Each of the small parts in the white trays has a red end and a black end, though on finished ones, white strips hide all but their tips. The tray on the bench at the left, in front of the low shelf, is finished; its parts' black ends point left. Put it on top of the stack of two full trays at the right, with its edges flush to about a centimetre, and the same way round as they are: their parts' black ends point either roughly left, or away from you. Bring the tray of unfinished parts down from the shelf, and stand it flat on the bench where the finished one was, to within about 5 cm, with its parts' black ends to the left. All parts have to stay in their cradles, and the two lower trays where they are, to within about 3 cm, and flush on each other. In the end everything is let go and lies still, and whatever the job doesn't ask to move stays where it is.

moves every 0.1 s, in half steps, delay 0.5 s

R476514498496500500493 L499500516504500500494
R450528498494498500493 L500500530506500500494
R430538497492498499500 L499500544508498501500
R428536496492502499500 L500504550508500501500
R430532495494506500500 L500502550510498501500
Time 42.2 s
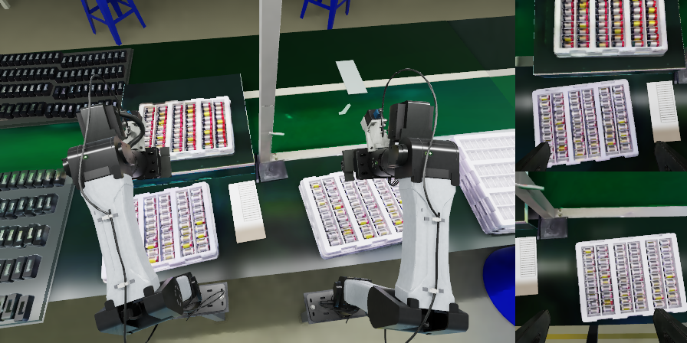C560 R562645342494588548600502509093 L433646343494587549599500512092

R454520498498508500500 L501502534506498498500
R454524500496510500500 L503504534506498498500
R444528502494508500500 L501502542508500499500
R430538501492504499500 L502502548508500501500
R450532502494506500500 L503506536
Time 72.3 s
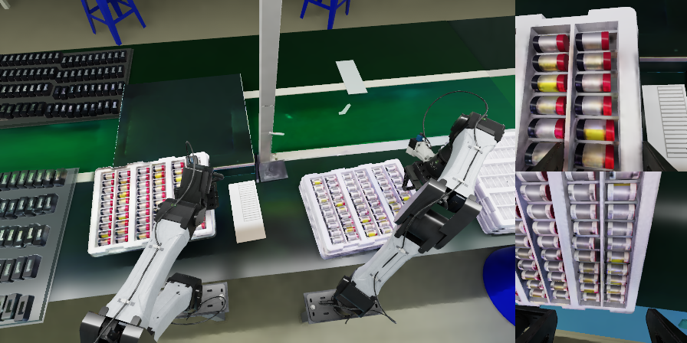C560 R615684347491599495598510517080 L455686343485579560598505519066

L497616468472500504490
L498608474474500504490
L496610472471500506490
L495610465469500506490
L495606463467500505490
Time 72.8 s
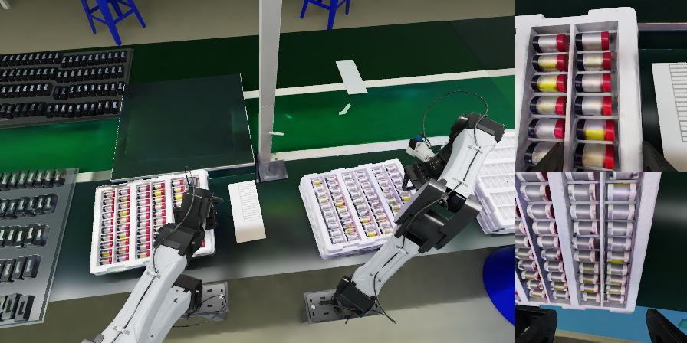C560 R615684347491599495598510517080 L454697334485578560598504520066

L495598463469500506490
L495594463469500506490
L493594463469500506490
L493596461469500506490
L493596459469500506490
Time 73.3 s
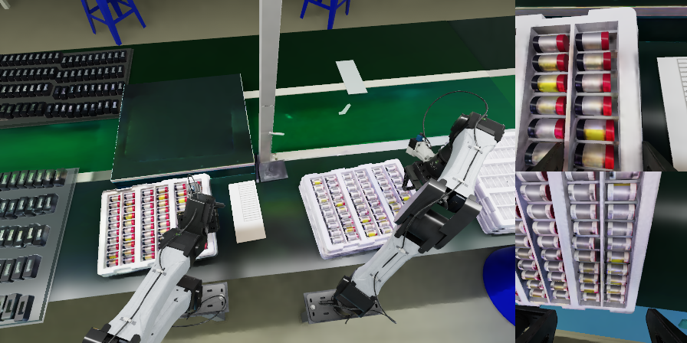C560 R615684347491599495598510517080 L455704335485578561598503520066

L493590457467500505490
L491584457467500505490
L493578457469500506490
L493576459471502506490
L493576459471500506490
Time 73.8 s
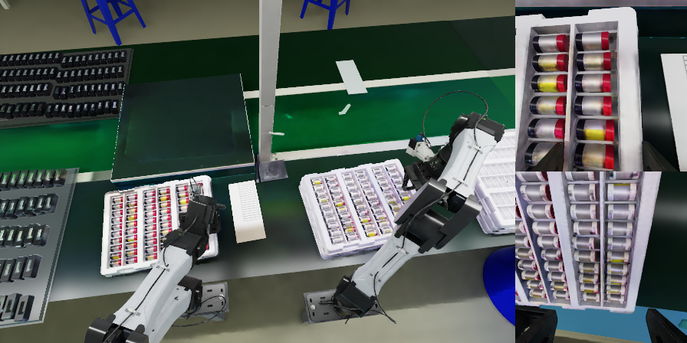C560 R615684347491599495598510517080 L455708336485577562598503520066

L493576457469500506490
L493566461472500504490
L496546472480500502490
L501526484488500499490
L501516490494500498490
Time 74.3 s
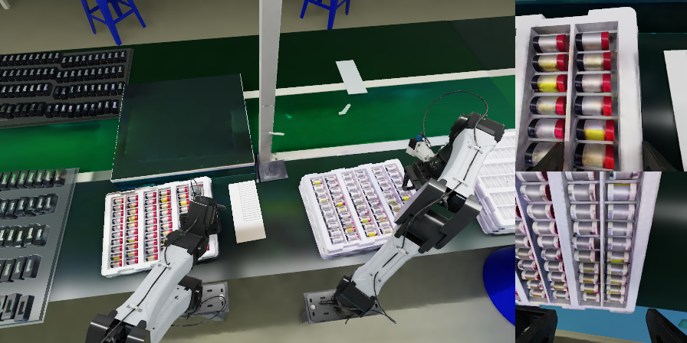C560 R615684347491599495598510517080 L455710335485578560598504520066

L502510494
L502510494
L504508494
L504508494
L504506494
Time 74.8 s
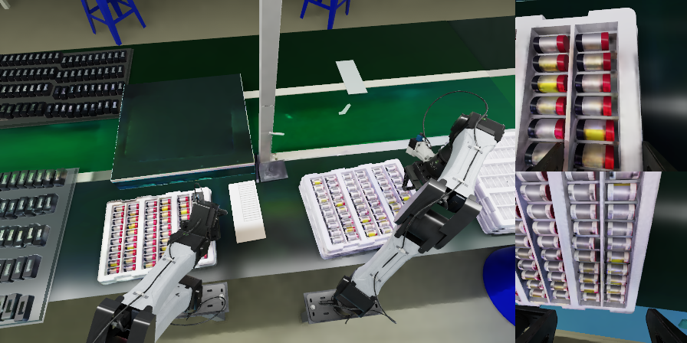C560 R615684347491599495598510517080 L454718331482583552598509519066

L504506494
L506504496
L506504496
L513512489495500492490
L517520483491500487490
L515520483491498487490
L515518485491498487490
L515518485491498487516
L515518485491498487516
L515518485491498487514
L513518485491500489500
